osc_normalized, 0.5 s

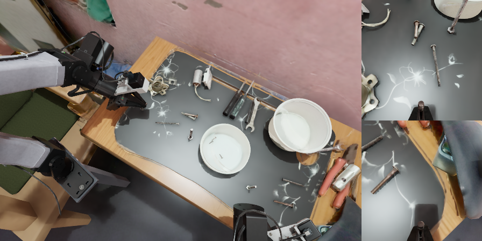R 250 -256 54, 55 -44 -71, -44 -88 19, 5. L 291 247 62, 35 -67 -65, -85 -52 7, 5. Camera 165 -11 619, 27 22 -94, 64 -77 0

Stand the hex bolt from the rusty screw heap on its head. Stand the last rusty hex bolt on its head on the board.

[-0.006, 0.008, -0.073, -0.152, -0.531, -0.124, 1.00, -0.038, 0.047, -0.103, -0.432, -0.305, -0.010, 0.99]
